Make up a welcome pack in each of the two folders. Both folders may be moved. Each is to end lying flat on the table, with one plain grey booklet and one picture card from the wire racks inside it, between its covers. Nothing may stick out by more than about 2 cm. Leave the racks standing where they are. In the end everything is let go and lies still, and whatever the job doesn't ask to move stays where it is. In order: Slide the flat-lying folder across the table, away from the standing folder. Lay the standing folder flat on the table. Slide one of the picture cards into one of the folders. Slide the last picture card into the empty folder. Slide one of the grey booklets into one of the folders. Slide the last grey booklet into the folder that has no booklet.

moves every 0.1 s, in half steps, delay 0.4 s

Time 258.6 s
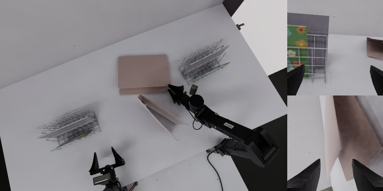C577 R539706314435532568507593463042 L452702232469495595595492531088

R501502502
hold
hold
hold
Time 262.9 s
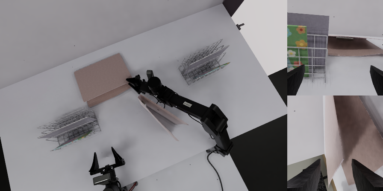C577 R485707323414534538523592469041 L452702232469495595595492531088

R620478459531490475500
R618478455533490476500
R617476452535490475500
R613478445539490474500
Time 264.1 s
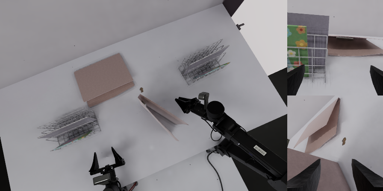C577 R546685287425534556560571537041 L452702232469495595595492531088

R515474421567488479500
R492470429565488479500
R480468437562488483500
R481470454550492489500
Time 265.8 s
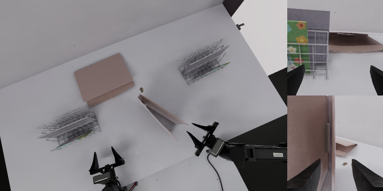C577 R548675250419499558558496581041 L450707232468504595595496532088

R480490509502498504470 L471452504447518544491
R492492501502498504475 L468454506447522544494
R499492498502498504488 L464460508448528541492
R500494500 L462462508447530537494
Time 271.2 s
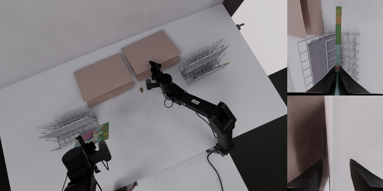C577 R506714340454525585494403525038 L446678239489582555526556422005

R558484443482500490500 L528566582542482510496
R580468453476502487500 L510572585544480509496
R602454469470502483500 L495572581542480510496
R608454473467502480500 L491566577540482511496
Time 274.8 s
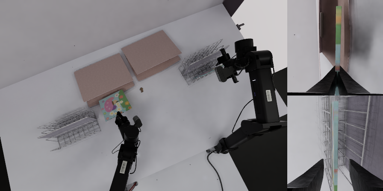C577 R593693323486596524461473588029 L461712280465540585518592464005

R502500504501502497491 L476520559503504503509
R502500504 L478520554
R496484495504502500500 L486522537495502498514
R488468488507502501500 L493526523489502494505
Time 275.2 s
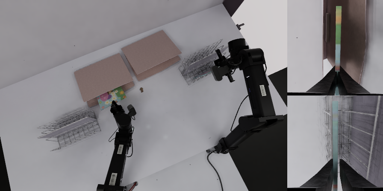C577 R592697324488597521461476589005 L454716295464535587516594469005

R473440475513500505496 L498534510481504491504
R466422463517498508496 L498542505475504489500
R457414445523494512496 L497540508475502489500
R452416432527488516496 L495538513478502490500
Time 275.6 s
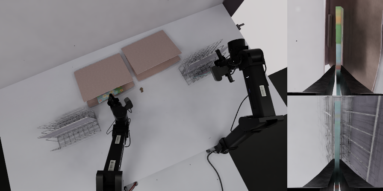C577 R591695323488597523462474589005 L451718303465535587517593469014

R442424421531484521496 L490532518483502492500
R436434417534484522496 L489528520487502495500
R422456419535486524496 L500524500487502495516
R412472421538490525496 L512524477484502494516
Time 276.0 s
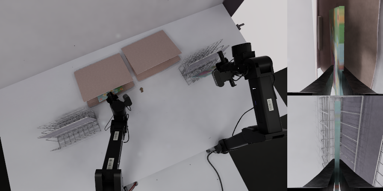C577 R584681312481592535459460582005 L450721305467547582522588458014

R403496436535496524496 L525514449481502491516
R402514448533502525496 L533504428478502490508
R404538477533510525496 L516470414473500488506
R409550502534514526496 L496444408468496488500
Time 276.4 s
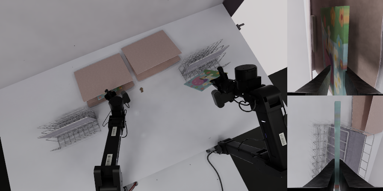C577 R571674294464579549457439567005 L449724306468553579524585453029

R424560541533518525496 L475426406466494489500
R438560567533520525496 L464424406466494489500
R451556581530520524496 L450432404462494489500
R458552582528518523496 L442436405460496489500
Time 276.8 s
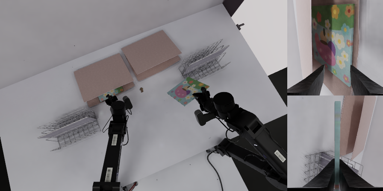C577 R552687285456566561464425555005 L452715292471564571529577443038

R469528567524514520496 L430444409460498489500
R478510554521510517496 L422452410460500489500
R486490533515508513496 L409468416457504488500
R493480519510504508496 L403484421457508487500
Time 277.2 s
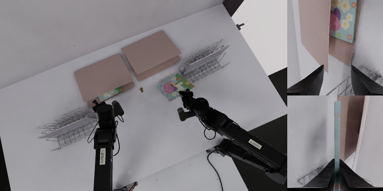C577 R542705297457554572475416548005 L442696276470576558537565434038

R498478510508504507496 L400506429458514484500
R500480509507504506496 L401518437460516485500
R500480509507504506496 L427526454467516486500
R501482506506504504496 L451526465474514486500
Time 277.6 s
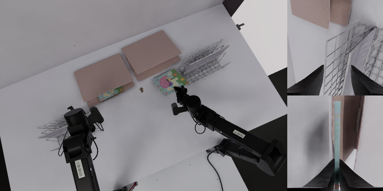C577 R539710303457548577480412544005 L422684262472587541542549424038

R500486504504502505496 L485520482483512488500
R499492503 L504518489490508492500
R499496503 L514514496494506492500
L510514498497504493500
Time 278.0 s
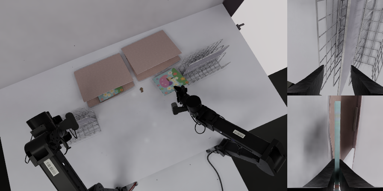C577 R539709303457546578481411542005 L404684253478594526540533415038

L510514498497504493500
L510514498497504493500
L507510497496502495500
L505508496
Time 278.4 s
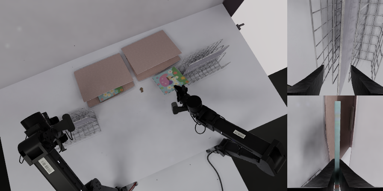C577 R538708304457544579483410541005 L403685252479595524539531413038

L502504499
hold
hold
hold
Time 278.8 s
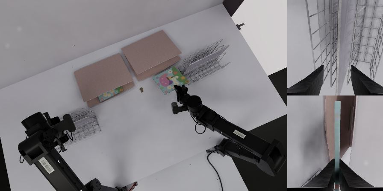C577 R539707304457544579483410541005 L404686251482596523538529412038

hold
hold
hold
hold
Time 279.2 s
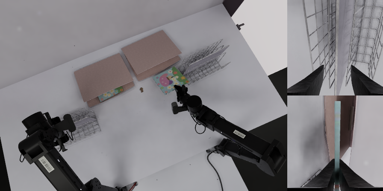C577 R539708304457544579483410541005 L404686251482596522538528412038

hold
R489506520503500501496 L496516502497500497500
R479514540505500502496 L495530502491502495500
R465520564508500503496 L492546501489500494490
R455518575511498506496 L492550497487500495490
R453516580514498507496 L492544493489500496486
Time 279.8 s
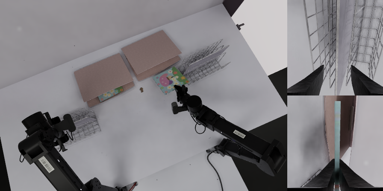C577 R538708305457544579484410541005 L404686251483596522538527412038

R453516576511496506496 L493536490493500499491
R458514567508496503507 L494520492496500500475
R464514560507498501500 L494502496499498503479
R469516553505498502508 L497496497501498502492
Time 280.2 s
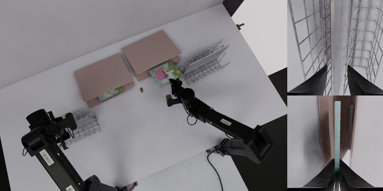C577 R531714319457539581486408537005 L404695251487598515538519410026

R472518550 L495496498502498504495
R479518536497498497514 L500478496504498505495
R484520523490498493500 L503458492510498507495
R491528509482498489500 L512428483515500509495
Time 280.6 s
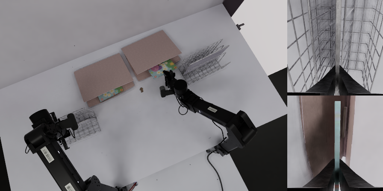C577 R524718331456535583488406533005 L404698250488599512539516409006

R496536502476498487496 L519406478519500509495
R497538503476498487500 L539398476524500509495
R495536509479498488500 L557402475526500508495
R491530515485498491500 L583412480526500510495
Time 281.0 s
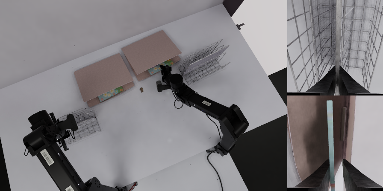C577 R521719337457538582486408536018 L404692249485597517538521410006

R489522518489498494500 L600422483528498509495
R496518502489498494514 L604430488531498510495
R504520485486498493514 L601430490532496512495
R520514456482498490516 L607450500533498514495
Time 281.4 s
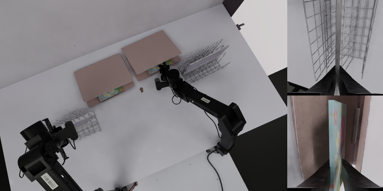C577 R520722339459548577481412545014 L412675246479593530535536414006

R530504436480500489509 L614470510534498511495
R547474424477504484508 L613498526533500509495
R559454423477510478500 L607518537533500509495
R575436422476514471500 L598538548532500508495
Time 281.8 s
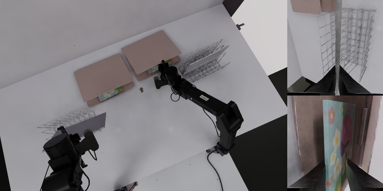C577 R521724338461555574478417551030 L436661244473583549529555422006

R580430424474516468500 L592546553534498507495
R592430437475520463500 L574560557536494506495
R601430446476522461500 L563572557538490507495
R614438471479522454500 L537582558538486507495
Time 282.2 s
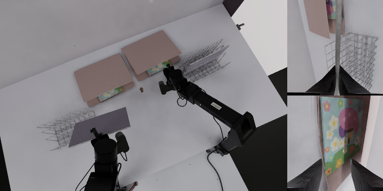C577 R529714327468565569474424559037 L457666248472575560522566428006

R624440492483524453500 L522586558537482505495
R627452524487522451500 L505586555535480504495
R625464538486520449500 L499584551533480505495
R613486556480514452500 L495560542528482505495
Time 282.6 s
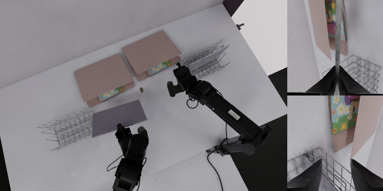C577 R546695318494577564468438572037 L473685259468562572516578440006

R604502565475510454500 L494538531525484502495
R576514551474504466500 L496506520520490500495
R555518534475500474500 L495492509513492501495
R526512510482498484500 L495484504511494500495
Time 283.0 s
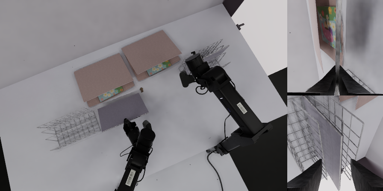C577 R568685328524577559465450579037 L474706267458551575517586451006

R513512494487498491500 L495486502509496500495
R503510488490496493500 L495488502508496499495
R502508490493496494500 L495488502506496499495
R501506493494498496500 L494490501506496499495
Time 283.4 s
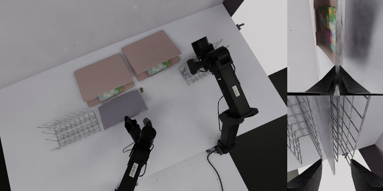C577 R579686338537578550462463585037 L474708269456547577518588457006

R501504493496498495500 L496492500
R501506493494498496500 L498494501
R500506496
hold
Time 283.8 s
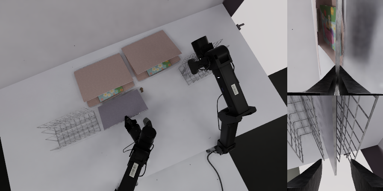C577 R579686338538578549461465585038 L473707269456545577519589459006

hold
hold
hold
hold
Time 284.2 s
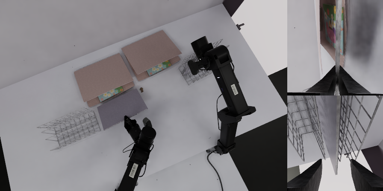C577 R579687337539579548460467586038 L473706269455544578519590460006

R508514507497500497500
R513526514491500495500
R521538517489500494490
R527542512489500494490
R526532508492498497485
R520522506497498497490
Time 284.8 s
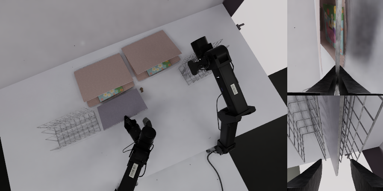C577 R580689338540579546460470586038 L473706269455544578519590460006

R510508502500498500475
R503500503502500499479
R499496503503500501492
R499494503503500501495
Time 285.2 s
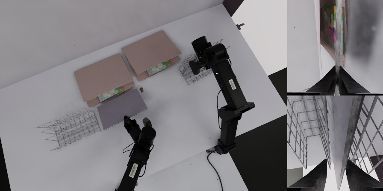C577 R586697339543581540458478588020 L473706269455544578519590460006

R499494503503500501495
R499494503503502501495
R499496503
R499496503
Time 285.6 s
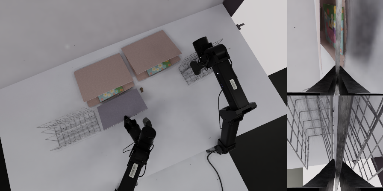C577 R586697338543581539458479588006 L473706269455544578519590460006

R501480497506502504495
R504462494511502504495
R508428483514502507495
R511406475517500508495
